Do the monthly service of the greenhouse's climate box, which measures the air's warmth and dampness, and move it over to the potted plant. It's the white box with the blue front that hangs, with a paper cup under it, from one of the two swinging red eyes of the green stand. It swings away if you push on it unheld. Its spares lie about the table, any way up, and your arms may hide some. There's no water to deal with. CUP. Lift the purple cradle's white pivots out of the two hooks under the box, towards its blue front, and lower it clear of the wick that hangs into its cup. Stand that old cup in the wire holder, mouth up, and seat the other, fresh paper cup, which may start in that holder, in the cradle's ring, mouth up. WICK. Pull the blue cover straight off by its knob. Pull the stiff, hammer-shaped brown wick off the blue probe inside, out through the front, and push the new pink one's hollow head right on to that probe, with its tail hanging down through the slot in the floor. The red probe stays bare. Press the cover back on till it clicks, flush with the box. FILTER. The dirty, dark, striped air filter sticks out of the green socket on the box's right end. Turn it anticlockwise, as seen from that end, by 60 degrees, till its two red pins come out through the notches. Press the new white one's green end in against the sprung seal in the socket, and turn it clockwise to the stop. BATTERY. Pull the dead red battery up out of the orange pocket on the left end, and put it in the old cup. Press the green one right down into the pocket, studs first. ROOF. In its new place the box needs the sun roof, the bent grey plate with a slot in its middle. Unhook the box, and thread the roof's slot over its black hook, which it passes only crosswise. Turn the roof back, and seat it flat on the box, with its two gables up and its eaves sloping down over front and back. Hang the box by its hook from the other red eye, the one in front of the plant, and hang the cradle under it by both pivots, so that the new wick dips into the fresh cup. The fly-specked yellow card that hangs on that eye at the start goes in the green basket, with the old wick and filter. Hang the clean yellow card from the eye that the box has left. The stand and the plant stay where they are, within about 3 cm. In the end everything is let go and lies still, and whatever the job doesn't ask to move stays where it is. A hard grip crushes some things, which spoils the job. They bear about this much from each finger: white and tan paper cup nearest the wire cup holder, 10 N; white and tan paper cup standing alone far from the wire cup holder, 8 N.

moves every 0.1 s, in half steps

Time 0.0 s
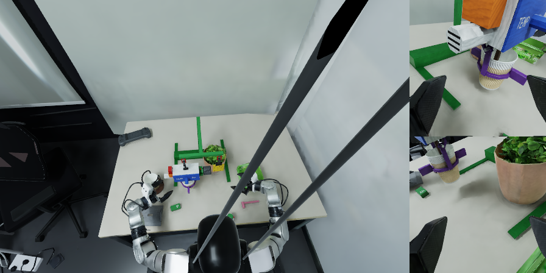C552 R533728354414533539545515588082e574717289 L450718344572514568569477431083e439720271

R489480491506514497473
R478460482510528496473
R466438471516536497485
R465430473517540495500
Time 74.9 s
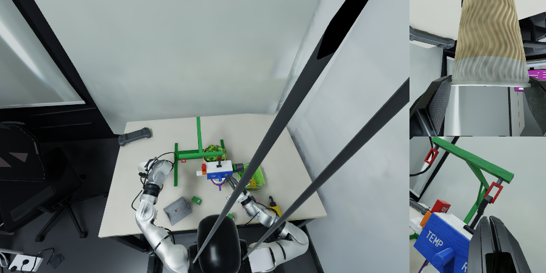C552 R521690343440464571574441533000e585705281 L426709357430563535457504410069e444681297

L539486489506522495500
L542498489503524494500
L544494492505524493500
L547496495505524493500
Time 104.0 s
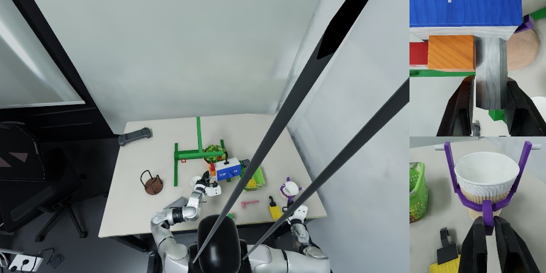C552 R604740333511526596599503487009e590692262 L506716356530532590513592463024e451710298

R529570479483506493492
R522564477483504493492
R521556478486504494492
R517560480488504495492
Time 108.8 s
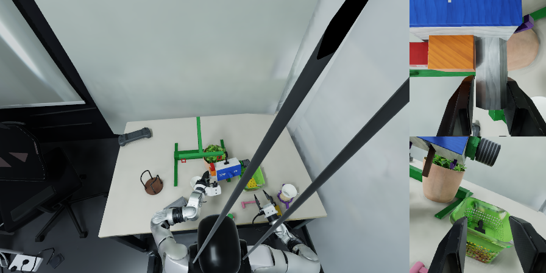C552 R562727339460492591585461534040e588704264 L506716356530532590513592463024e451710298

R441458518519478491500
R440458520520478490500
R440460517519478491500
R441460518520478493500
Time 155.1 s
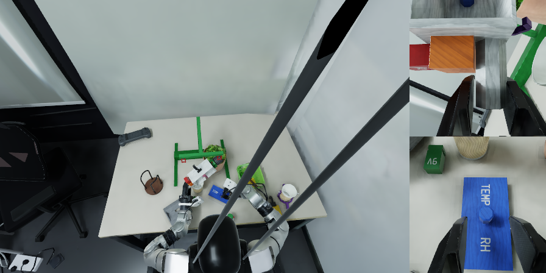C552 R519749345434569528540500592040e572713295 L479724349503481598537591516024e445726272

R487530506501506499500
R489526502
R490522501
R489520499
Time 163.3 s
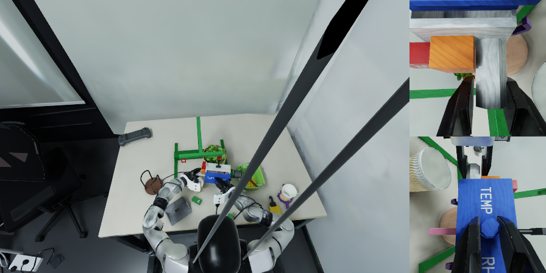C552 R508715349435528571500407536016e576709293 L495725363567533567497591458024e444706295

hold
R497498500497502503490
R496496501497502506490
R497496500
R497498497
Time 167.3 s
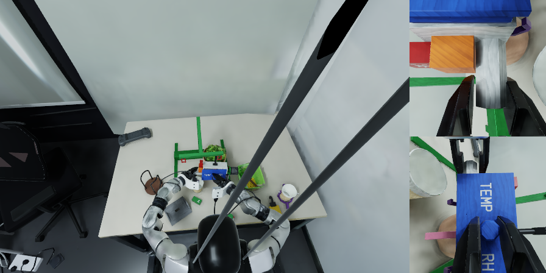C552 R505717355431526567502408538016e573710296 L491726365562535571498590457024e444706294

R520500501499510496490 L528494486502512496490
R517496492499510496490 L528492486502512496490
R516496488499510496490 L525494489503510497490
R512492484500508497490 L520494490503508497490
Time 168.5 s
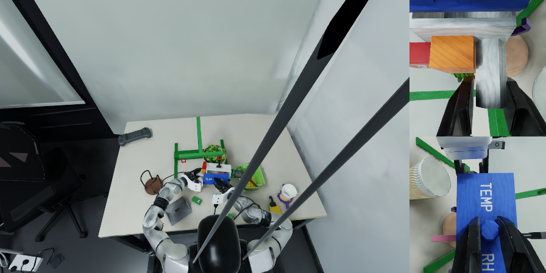C552 R506714347435528571504408539016e575709294 L496725362567533566497591459024e445706295

R503496494 L496502501
L496502501
hold
R503500503
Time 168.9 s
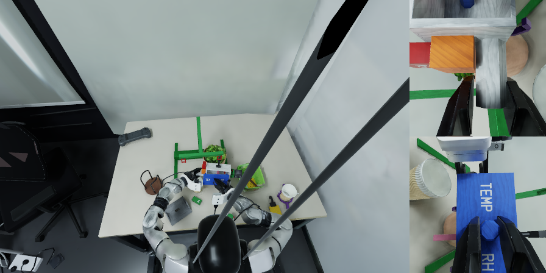C552 R507713347435528571504408539016e575709294 L495725363567533567497591458024e445706295

R503500503
hold
hold
hold
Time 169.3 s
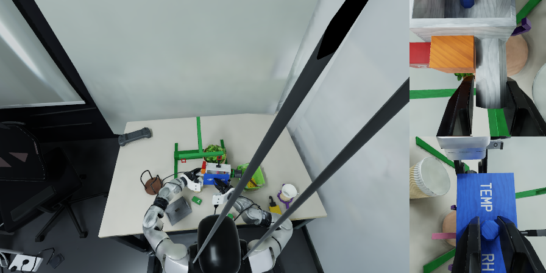C552 R507713347436528572503408539016e575709294 L495725363567533567497591458024e444706295

hold
R504504504499506496490
R507508510500512492490
R509510513500516492490
R507512510500516492490
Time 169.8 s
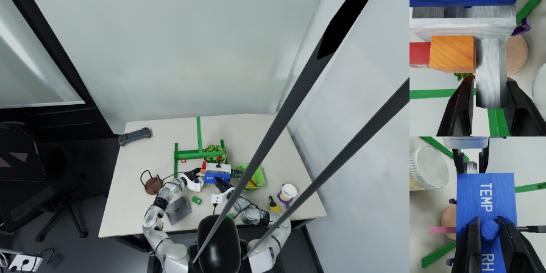C552 R508714349442530576501407538016e574709296 L495725363567533567497591458024e444706295

R507512507499514493490
R503508503499508496490
R500504500
R497500497
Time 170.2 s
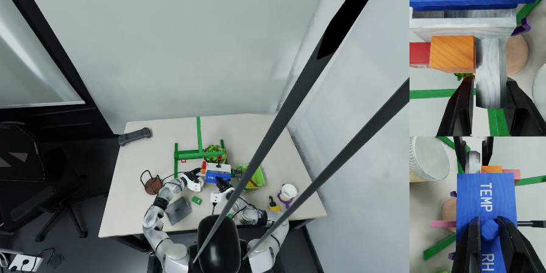C552 R509716350447532579501408538016e572709298 L495725363567533567497591458024e444706295

R494498497
R494498497
hold
hold
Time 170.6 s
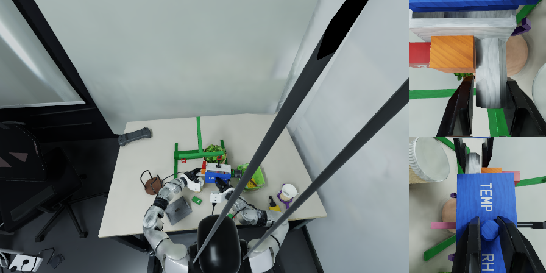C552 R509716350447532578501408538016e572709298 L495725363567533567497591458024e444706295

hold
R499498499500498503490
R499496496501498504490
R497496497
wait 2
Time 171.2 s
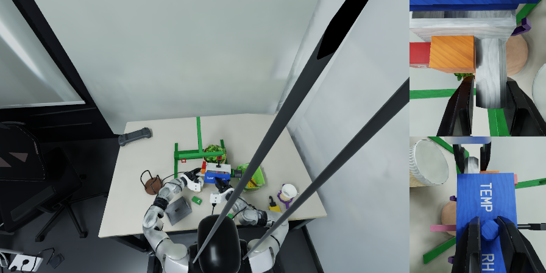C552 R508715349445530578502407537016e572709298 L495725363567533567497591458024e444706295

hold
R504502502
R503502503
R503502503
R504502504
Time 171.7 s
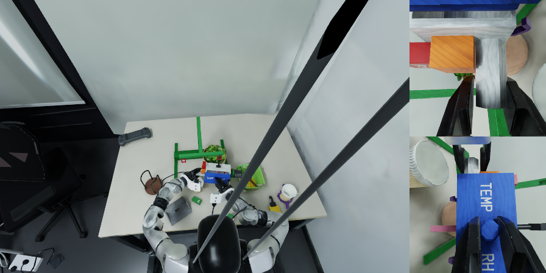C552 R508715349445530578502407538016e572709297 L495725363567533567497591458024e444706295

R504504507
R504506513
R504506513
R504506513
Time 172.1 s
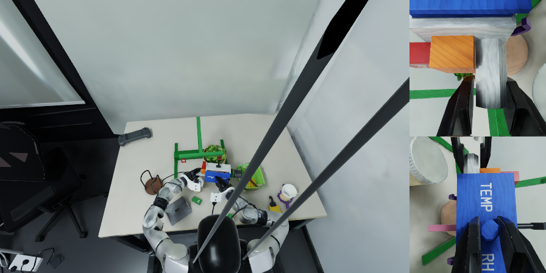C552 R508716351445530578502407538016e572709297 L495725363567533567497591458024e444706295

R502506514
R504506513
R502508514
R502506514
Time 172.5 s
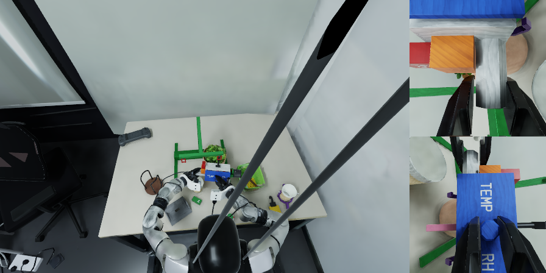C552 R508716353445530578502407537016e572709297 L494725363566534568497591458024e444706295

R504508513 L503498497
R506508516 L506498497
R505508517 L506498497
R503506516
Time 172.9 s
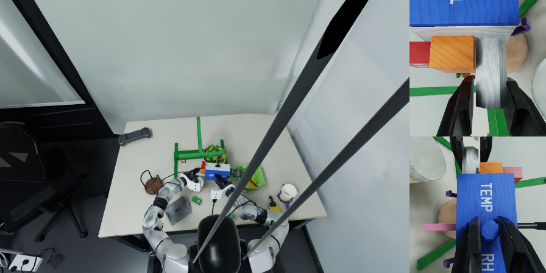C552 R508717355444530577502407537016e572710297 L494726363565534568497591458024e444706295

R505508517 L506498497
R505506517 L507498496
R506506516 L509496495
R509508519 L510496493500506497490
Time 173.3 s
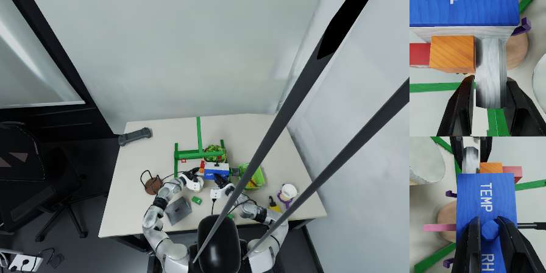C552 R507718356442529576502407537016e572710297 L493726364564535569497591458024e444706294

R510510523 L513496494502506496490
R512510522 L516496491502508496490
R515506519499508499490 L518494490502508496490
R516506515499508499490 L522492488502510496490
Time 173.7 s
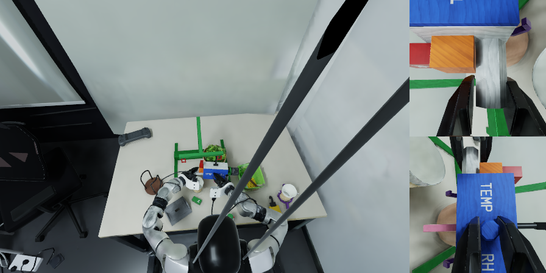C552 R506718357441529575501407537016e571710298 L492726365562535570497590458024e444706294

R518506514499508499490 L522492488502510496490
R518506514499510499490 L523494487502510496490
R518506514499510499490 L523492487502510496490
R518506514499510499490 L523492487502510496490
R518504514499510499490 L523492487502510496490
R518504514499510499490 L523492487502510496490
R518502505500510497490 L523492487502510496490
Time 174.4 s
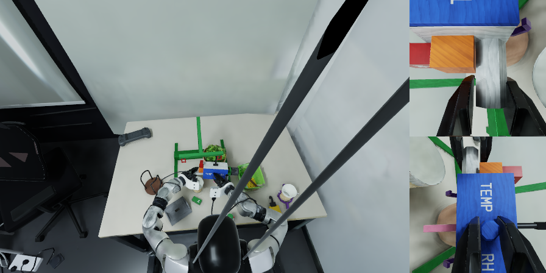C552 R506718357441529575502407537016e571710298 L492726365562535570497591458024e444706294

R517498498500508497490 L523492487502510496490
R516496494503508497490 L523494487502510496490
R516498497503508497490 L520494490502508496490
R512498495503506497490 L516496491500506497490
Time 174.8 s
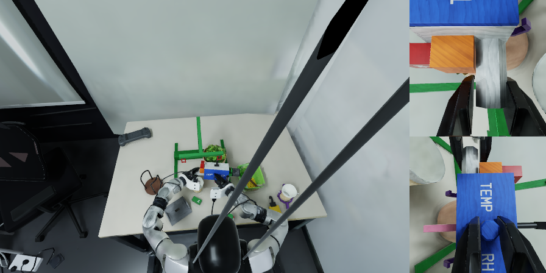C552 R508718356443529577502407537016e572710297 L493726364564534569497591458024e444706294

R510496493503504497490 L515496492500506497490
R508496490 L512496495
R505494488 L507498496
R503496492 L503500497
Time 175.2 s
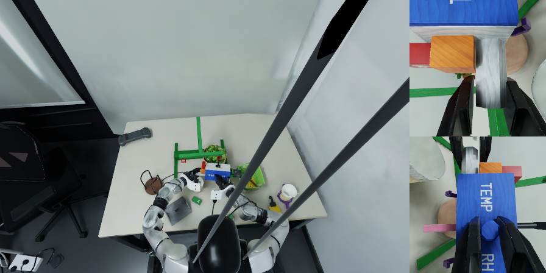C552 R509717354444529578502407536016e572710297 L495725363566533567496591459024e444706295

R502498496 L500500500
R500500500501500499514
R500500500501500499512
R500500500501500499510
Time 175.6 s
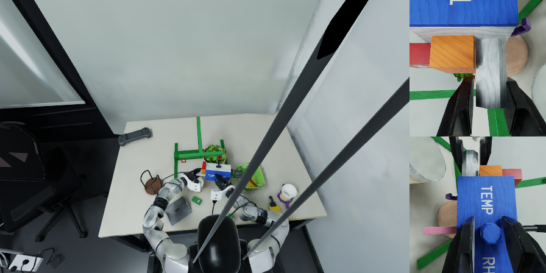C552 R508717354444529578502407536026e573710297 L495725362568533566497591458024e445706295

L496500504
L496500504
L496500504
L497500503
L496500501
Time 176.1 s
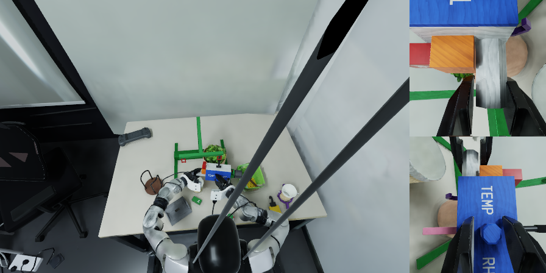C552 R509717354444529578502407536027e573710297 L495725363567533566497591458024e445706295

L496500501
hold
hold
hold
R518492478497500500500
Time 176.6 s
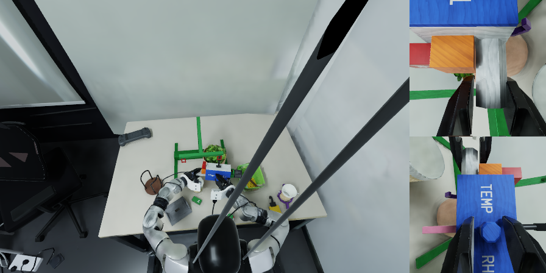C552 R509717354445529579502407535027e573709296 L495725363567533566497591458024e445706295

R538482455493500501500
R535480452491498502500
R523480474481494506500
R523484498468492507500
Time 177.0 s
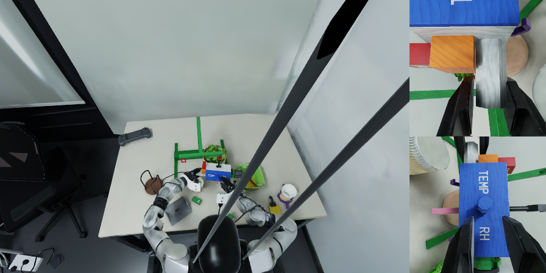C552 R516714348445534576502409542027e579706292 L495725363567533566497591459024e444706295

R532490514459492508539
R539494522456492510539
R541500525455492513525
R545500526457494515507
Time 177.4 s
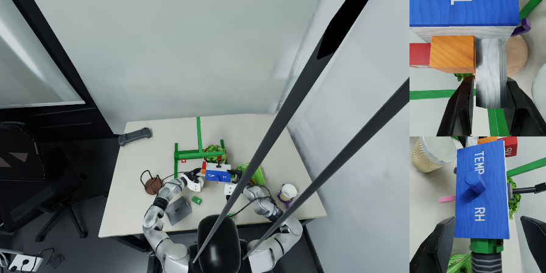C552 R523714352440550563504423564065e581702291 L495725363567533566497591458024e444706295

R550504525457494515500
R553506522457494512500
R553508517458494511500
R548508511463494509500
